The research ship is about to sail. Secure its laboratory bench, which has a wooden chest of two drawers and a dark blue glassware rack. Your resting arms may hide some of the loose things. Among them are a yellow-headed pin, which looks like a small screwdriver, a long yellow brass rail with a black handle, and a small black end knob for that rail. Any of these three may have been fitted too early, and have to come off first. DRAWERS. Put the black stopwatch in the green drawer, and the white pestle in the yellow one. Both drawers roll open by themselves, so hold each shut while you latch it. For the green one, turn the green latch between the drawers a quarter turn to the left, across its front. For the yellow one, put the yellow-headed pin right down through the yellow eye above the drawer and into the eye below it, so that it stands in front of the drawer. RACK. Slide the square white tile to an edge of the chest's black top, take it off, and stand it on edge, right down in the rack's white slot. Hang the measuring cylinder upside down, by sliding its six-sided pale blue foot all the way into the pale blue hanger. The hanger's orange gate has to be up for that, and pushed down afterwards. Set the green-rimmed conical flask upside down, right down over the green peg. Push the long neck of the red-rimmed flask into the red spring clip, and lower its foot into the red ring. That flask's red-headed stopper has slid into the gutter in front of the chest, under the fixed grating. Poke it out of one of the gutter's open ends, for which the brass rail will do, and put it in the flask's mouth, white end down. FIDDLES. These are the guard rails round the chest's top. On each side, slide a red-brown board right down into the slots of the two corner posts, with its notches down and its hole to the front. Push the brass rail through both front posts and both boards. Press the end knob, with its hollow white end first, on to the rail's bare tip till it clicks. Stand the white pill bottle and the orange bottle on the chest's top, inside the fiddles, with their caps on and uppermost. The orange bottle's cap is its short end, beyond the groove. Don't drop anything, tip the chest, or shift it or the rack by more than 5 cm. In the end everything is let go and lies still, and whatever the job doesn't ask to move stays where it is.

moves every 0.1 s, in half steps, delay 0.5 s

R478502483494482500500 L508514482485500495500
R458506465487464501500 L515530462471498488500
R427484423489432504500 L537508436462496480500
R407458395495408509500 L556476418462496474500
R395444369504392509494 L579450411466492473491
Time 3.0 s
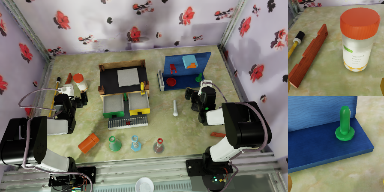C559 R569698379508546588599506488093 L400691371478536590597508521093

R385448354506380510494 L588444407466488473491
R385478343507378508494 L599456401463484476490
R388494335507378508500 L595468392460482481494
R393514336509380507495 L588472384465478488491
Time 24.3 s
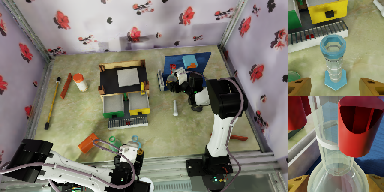C559 R534700400446537575581500558054 L484684298518550585598500479049

R499518498
R500524496
R500528496
R502528493494502500490
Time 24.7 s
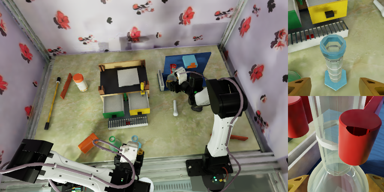C559 R533699400445535576581499559054 L484684298518550585598500479049

R503528492491502499490
R505528491489502500490
R505528490488502498490
R503528490488502498490
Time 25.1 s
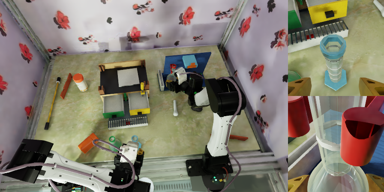C559 R533700401444532577580498560054 L484684298518550585598500479049

R503528490488502498490
R503528490488502498490
R505528490488502498490
R505524491488502498490
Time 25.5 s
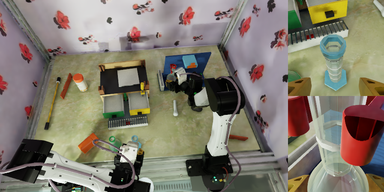C559 R533700401444530577580497560054 L484684298518550585598500479049

R505524491488502498490
R503524490489502500490
R503524490489502500490
R503524490491502499490
R503524490491502499490
R503522490491502499490
R503522490491502499490
R503520492491502499490
R503520492493500498490
R503516492493500498514
R501512491491500499505
R501512491493500498500
R498480505506500500500
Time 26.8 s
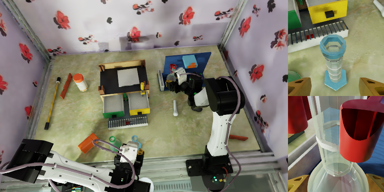C559 R533700401444531577580498559054 L484684298518550585598500479049

R498480507
R498480505
R500480504
R500480504
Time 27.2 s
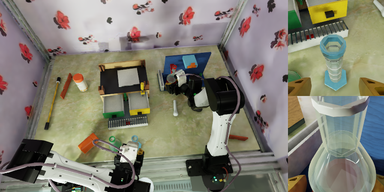C559 R533704399444536575581502559061 L484684298518550585598500479049

R498480505
R498482505
R500482504
R500482506
R500482504
R498482505
R500484504
R500484506506500500500
R500484506506500500500
R498484507506500500500
R498484507506500500500
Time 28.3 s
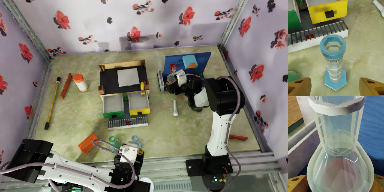C559 R534704399445536575581502559059 L484684298518550585598500479049

R498484507506500500500
R500484506506500500500
R500484506506500500500
R500486506506500500500
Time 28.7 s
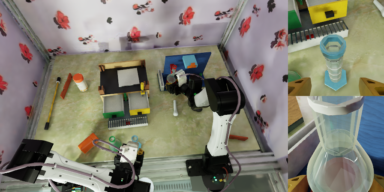C559 R534704399445537575581502559059 L484684298518550585598500479049

R498490505
R498492505
R500492504
R500492504
R500492504
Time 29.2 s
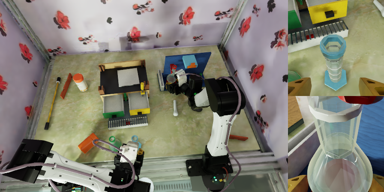C559 R534703399445537575581502559059 L484684298518550585598500479049

R500492504
R500494504
R500496504
R499496503
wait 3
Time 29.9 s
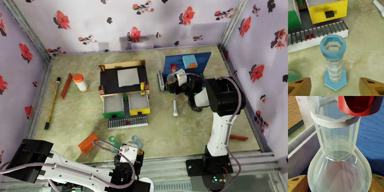C559 R534703399445536575581501559059 L484684298518550585598500479049

R499494503505500502500
R496488506508500503500
R492486507512500504500
R489490504513500506500
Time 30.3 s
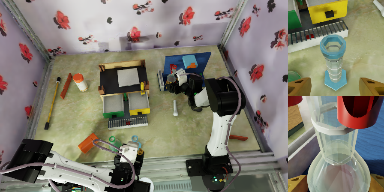C559 R534702400445535576581500559059 L484684298518550585598500479049

R490502502509498505500
R490518497
R495532493493500503500
R494540491488500503500
R496544489486500503500
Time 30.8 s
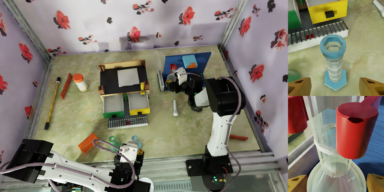C559 R533699401445530578581497559059 L484684298518550585598500479049

R496544489486500503500
R496544491486500503500
R496540491488500503500
R499528492490500502500
